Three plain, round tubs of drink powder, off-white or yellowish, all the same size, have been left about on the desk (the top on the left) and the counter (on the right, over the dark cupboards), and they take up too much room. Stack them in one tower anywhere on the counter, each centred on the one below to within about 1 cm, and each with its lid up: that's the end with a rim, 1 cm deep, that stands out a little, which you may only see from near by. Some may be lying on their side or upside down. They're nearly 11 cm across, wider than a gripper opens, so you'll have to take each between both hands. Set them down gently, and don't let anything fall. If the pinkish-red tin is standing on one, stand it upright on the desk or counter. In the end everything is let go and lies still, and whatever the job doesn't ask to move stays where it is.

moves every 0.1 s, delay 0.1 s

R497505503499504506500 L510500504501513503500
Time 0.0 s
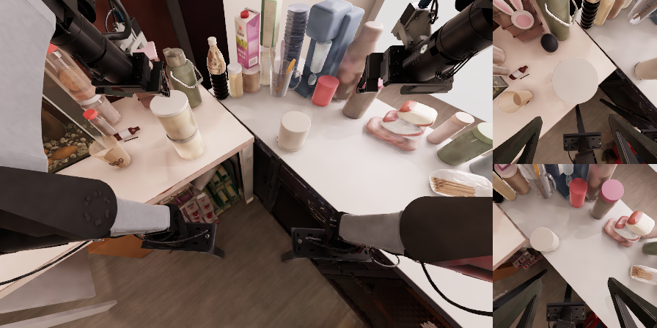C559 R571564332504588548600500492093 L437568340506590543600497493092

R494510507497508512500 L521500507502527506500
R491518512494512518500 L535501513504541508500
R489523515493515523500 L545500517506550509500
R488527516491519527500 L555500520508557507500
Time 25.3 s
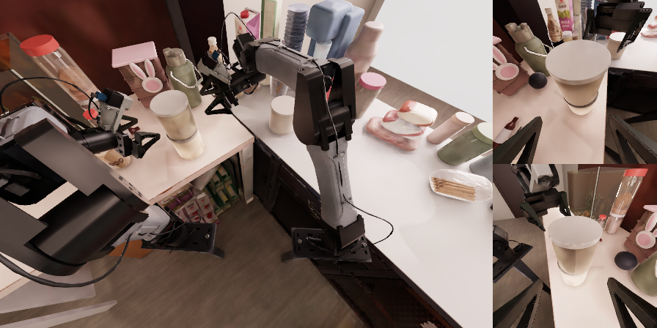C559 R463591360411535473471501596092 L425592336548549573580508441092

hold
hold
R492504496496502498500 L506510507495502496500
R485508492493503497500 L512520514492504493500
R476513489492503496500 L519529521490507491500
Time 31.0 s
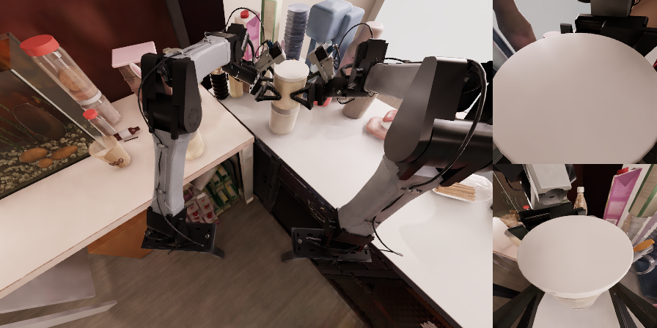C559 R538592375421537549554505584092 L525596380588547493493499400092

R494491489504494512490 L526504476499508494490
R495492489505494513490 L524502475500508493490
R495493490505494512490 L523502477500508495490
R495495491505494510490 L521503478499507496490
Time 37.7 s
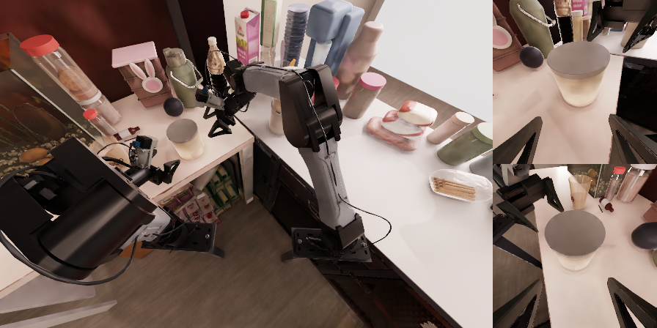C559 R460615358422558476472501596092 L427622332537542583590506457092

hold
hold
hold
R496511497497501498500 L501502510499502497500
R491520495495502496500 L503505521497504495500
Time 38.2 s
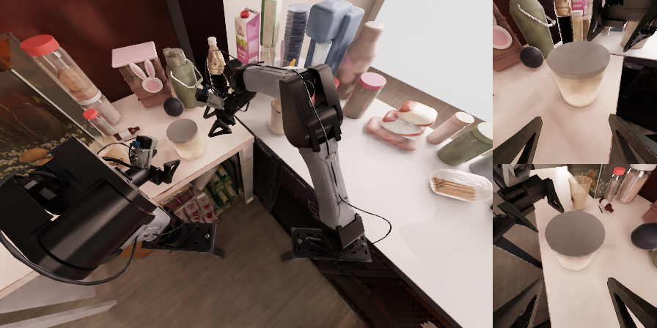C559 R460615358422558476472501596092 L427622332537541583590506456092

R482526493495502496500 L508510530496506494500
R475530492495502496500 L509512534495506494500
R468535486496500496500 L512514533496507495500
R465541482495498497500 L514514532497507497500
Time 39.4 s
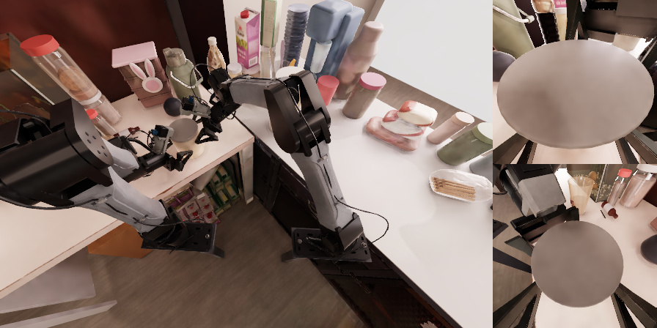C559 R448620355421556477471499596092 L435629347553539575581501442092

R487515475493494499500 L507500501501503499500
R487515475494494499500 L507500501501503499500
R487515475494494499500 L507500501501503499500
R487515475493494499500 L507500501501503498500
R490513482495495499500 L506499501501502499500
R493510489498497499500 L504498502500501500500
R496508498500498499500 L501499502
R500507505501500499500 L498499502500500502500
R500509511502501499500 L495500503499498502500
R499512514502502498500 L493501503498497501500
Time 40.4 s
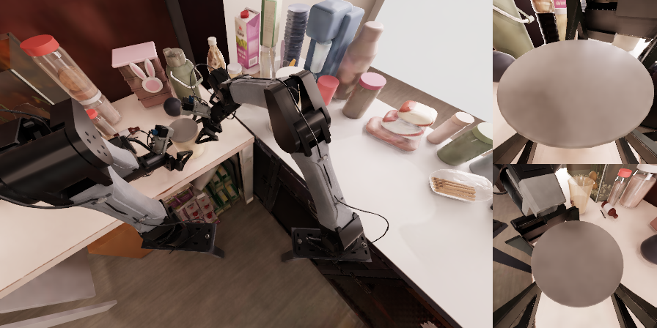C559 R448620355421556477471499596092 L435629347553539575581501442092

R492510505500500499500 L498497503499498501500
R486509496498497500500 L503493502501500501500
R485511489496496500500 L505491502502501500500
R484510486496495501500 L508492501502502500500
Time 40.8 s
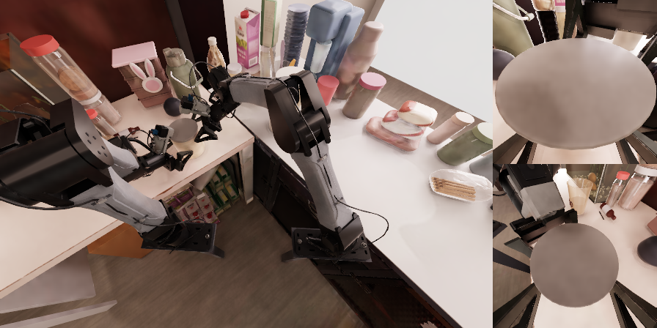C559 R447618355420556478471498596092 L435629347553540575582500442092

R483509484497495501500 L509493500502503499500
R483510483497495501500 L510493499502503499500
R483510483497495501500 L509493500502503499500
R483510484497495501500 L509493499502504499500
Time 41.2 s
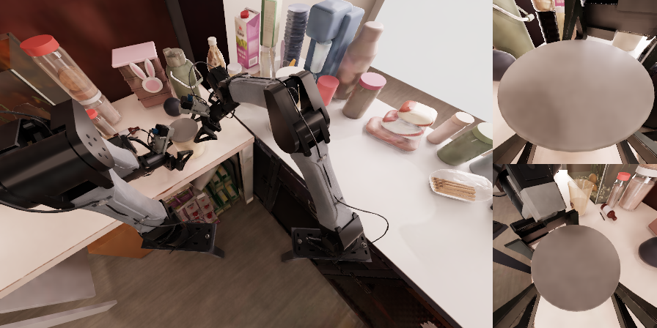C559 R447618355420556477471498596092 L436629347552540575582500443092

R483510484497495501500 L509493499503504499500
R483510484497495501500 L509493500503504499500
R484510484497495501500 L509493500503504498500
R484510484497495501500 L509493500503504498500
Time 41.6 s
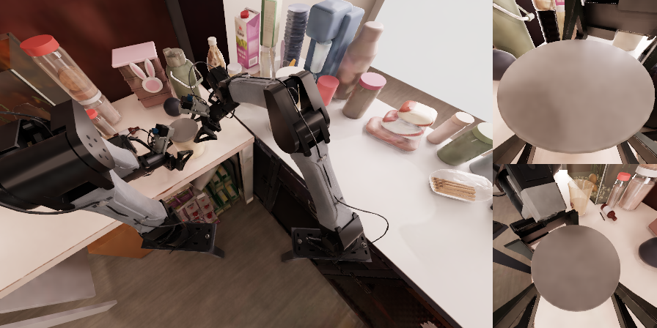C559 R447618355420556477471498596092 L436629347552541575582500443092

R484510484497495501500 L509493500503504498500
R484510484497495501500 L509493500503504498500
R484510484497495501491 L509493499503504498491
R484510484497495501491 L509493499503504498491
R484510484497495501492 L509493500503504498492
R484510484496495501490 L509493500503504498490
R484510484496495501490 L509493499503504498490
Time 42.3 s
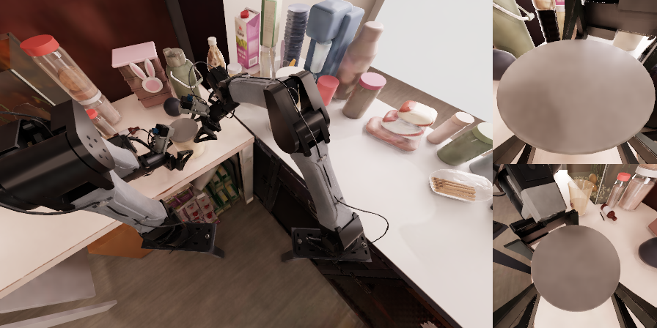C559 R447618355420556477471498596092 L436629347552541575582500443092

R484495484498495503490 L510486501505505499490
R483480484499495505490 L510478502507506499490
R485458486500496506490 L512461504510509500490
R487437487501498507490 L514445506513511500490
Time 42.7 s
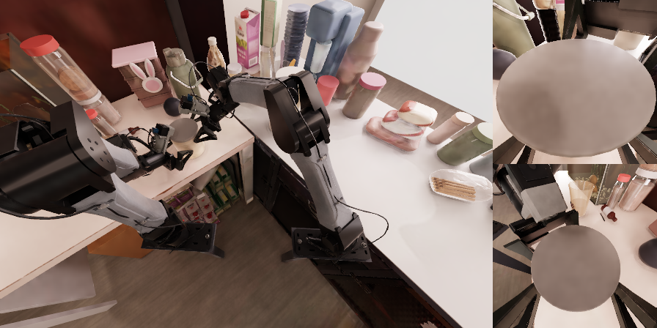C559 R447618354420555476470498595092 L436629347551543575582500443092

R496423491501503507490 L519424511515515499490
R506418492500507506490 L525411513514517499490
R517421492498509504490 L536409513512519497490
R524429492496510503490 L542413512509520496490
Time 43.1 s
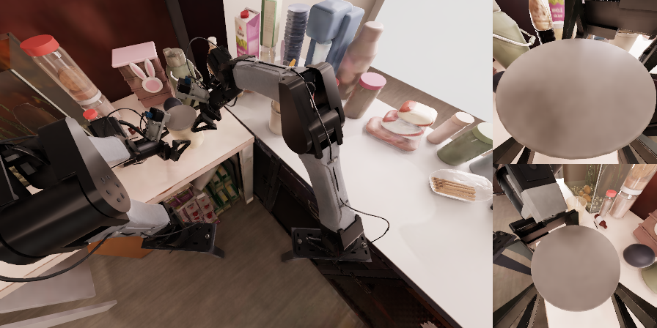C559 R451601355418555483477496597092 L439611348556542572579502438092

R532438494494512503490 L550423513506522495490
R536442496495513503490 L554428515505523495490
R541445498497514503490 L560431516506524495490
R543448500498514504490 L564433517506524494490
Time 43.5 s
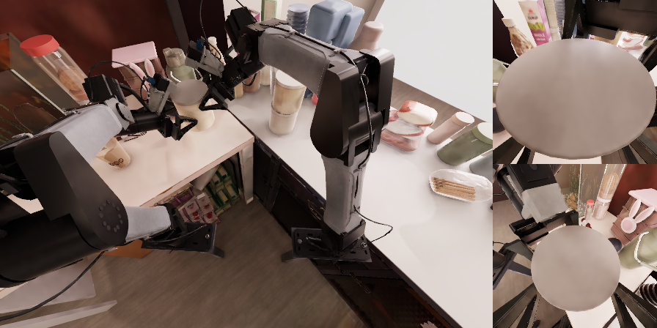C559 R465581357417555497495498600092 L453592352568543560566500425092

R545453502498514504490 L567440517505525494490
R546456503498514504490 L569443516504525494490
R546458505500513505490 L570449515504525494490
R546457506502512505490 L571451514504524494490
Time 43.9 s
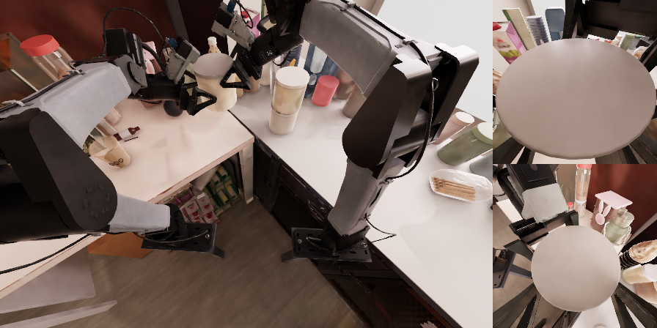C559 R485567361418555515517498599092 L472578359580542544548500412092

R546460507503510506490 L574455514504524494490
R547461508504509506490 L577456514504524493490
R547470513504508505490 L579460513504523493490
R547479516502506505490 L580464511503522493490
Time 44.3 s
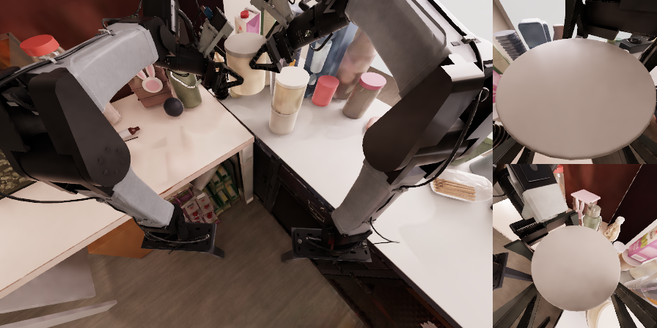C559 R507559366423555532537498593092 L493569367587542526529500404092

R545485517502504505490 L580469509502520494490
R544490520502503505490 L579473508502519494490
R535497518502500506490 L570480504502516494490
R528501516501499506490 L562484500502514494490
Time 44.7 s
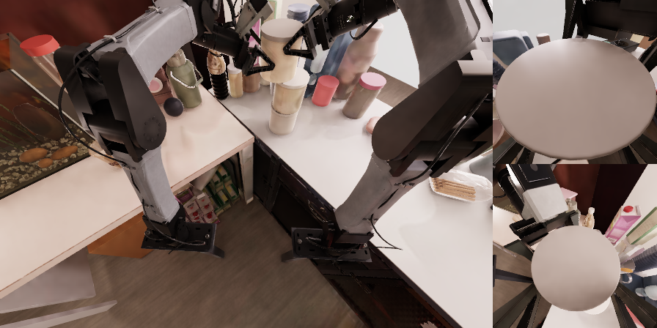C559 R529555371429555543551498586092 L515566374590542512514499401092

R512504509500497506490 L546488493502512494490
R501506505500495506490 L535489489502510494490
R492503503500494506490 L525487486502509494490
R489502502500494506490 L523486485502509494490
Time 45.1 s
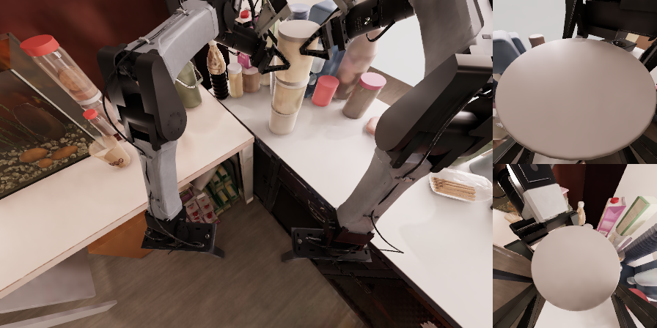C559 R538557373431556546555499584092 L525568377590542508510498400092

R488502502500494506490 L522486485502509494490
R488502502500494506490 L522486485502509494490
R488502502500494506490 L521486485502509494490
R487502502500494506490 L521485485502509494490
R487502502500494506490 L521485485502509494490
R487501502500494506490 L521485485502509494490
R487501502500494506490 L521484485502509494490
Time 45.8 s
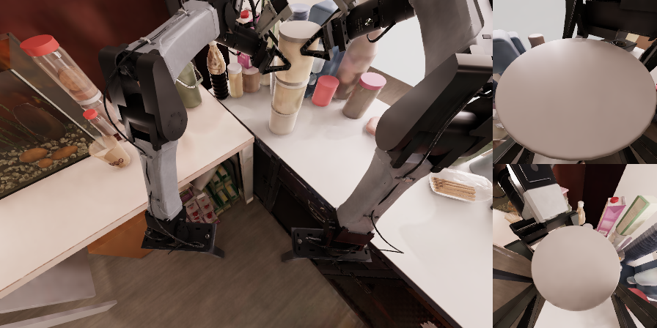C559 R538558373431556546555499584092 L525568377590542508510498400092

R487501502500494506490 L521484485502509494490
R489500502503494507490 L523484485504509491490
R492500503505494508490 L524484485505510489490
R492506501502495507490 L523489483504510490490
R492508499499496505490 L519488481503509492490
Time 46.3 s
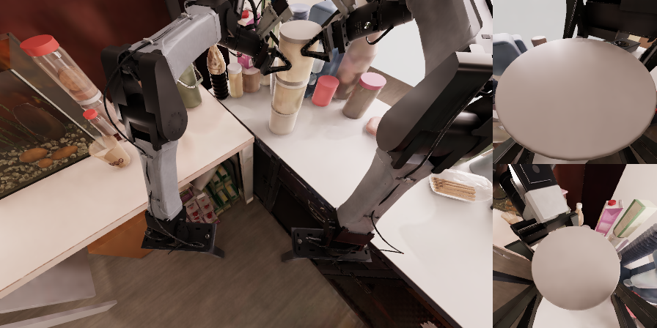C559 R539559375430554547554496584092 L526570379591540510510500401092

R490505498499496505490 L517486480503509493490
R489503498499496505490 L516485480502509493490
R488503497498496505490 L516484480502509494490
R489503498498496505490 L516484480502509494490
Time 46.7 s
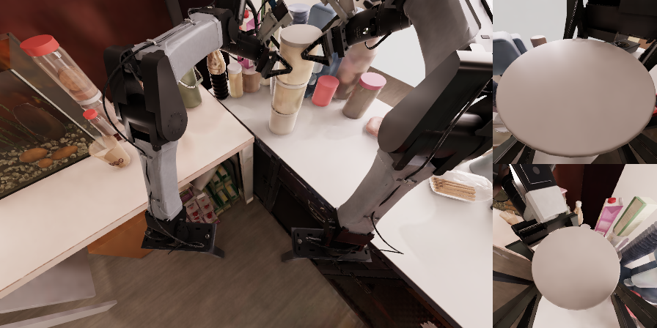C559 R540561376430553548554496584091 L527572379592539510510500401092

R488503498498496505490 L516484480502509495490
R488503497498496505490 L516484480502509495490
R488503498498496505490 L516484480502509494490
R488503498498496505490 L516484480502509494490
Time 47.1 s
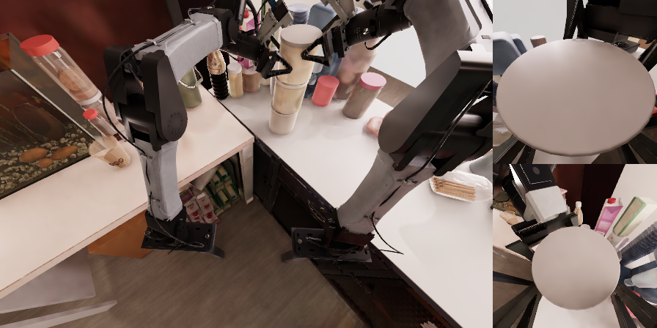C559 R540561376430553548554496584091 L527572379592539509510501401092

R488503498498496504490 L516484480502509495490
R488503498497496504490 L516484480502508495490
R505494496500500501514 L492483497504501498514
R523486494503505498500 L468482514505493501500
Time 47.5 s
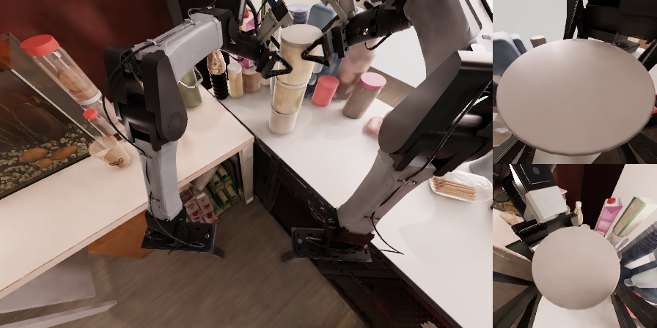C559 R540561376430553548554496584092 L527572379592539509510501400092

R528480489504506497500 L460477512508494500500
R530473486508506496500 L457470510511496499500
R533467477510508496500 L453468503512500498500
R536465468510509496500 L454468496511504498500
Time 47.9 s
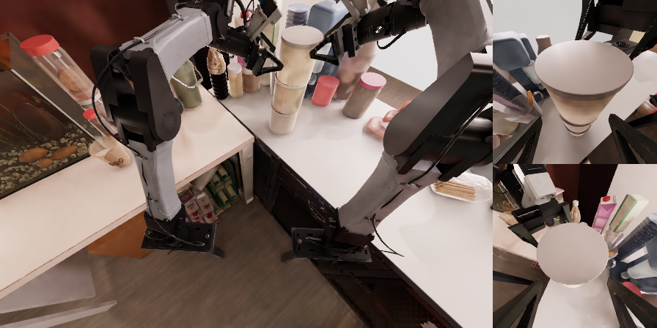C559 R546558372432553551558495581092 L519569379591539511512500401092

R529475471506508497500 L462475496506502499500
R519489481502505498500 L471482497503500500500
R510503494499503499500 L482488499503499500500
R510509500497502499500 L487488504505498500500
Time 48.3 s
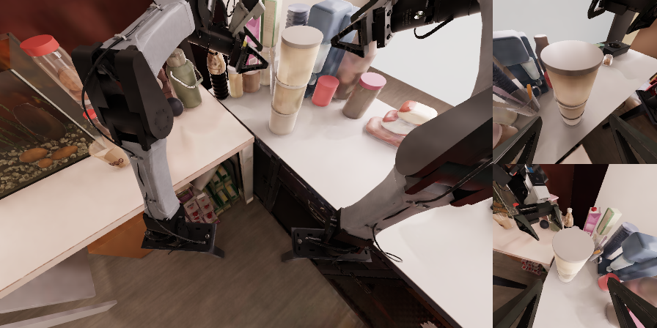C559 R552547363437549560563486576092 L510566375592539506508495400092

R509508501498502499500 L488488506506497500500
R509505501 L488488507506497500500
R509505502 L488488507506497500500
R509505502 L488488507506497500500
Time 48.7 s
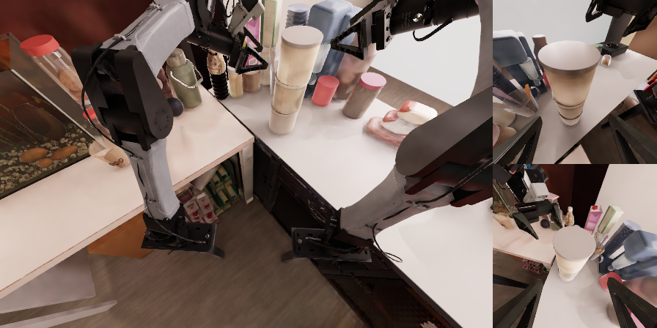C559 R552548362437550560563487576092 L509566375592539505508495400092

R508505502 L490489506506497501500
R505505501 L494491503505498501500
R503505501 L498495502503499501500
R502504501 L499500503
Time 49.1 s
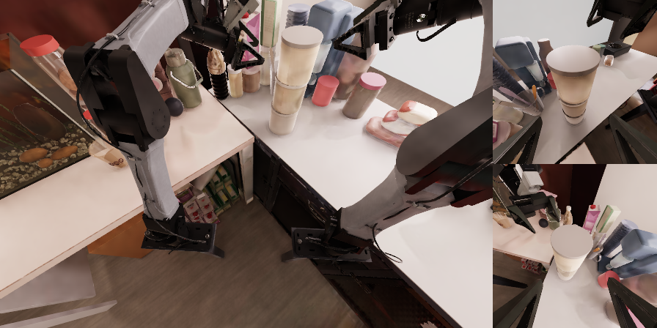C559 R554548362438550561564486576092 L507563376592538509509500400092

R502504501 L499504503
R502504502 L499505503
R501503502 L499505502
R501503502 L499504502
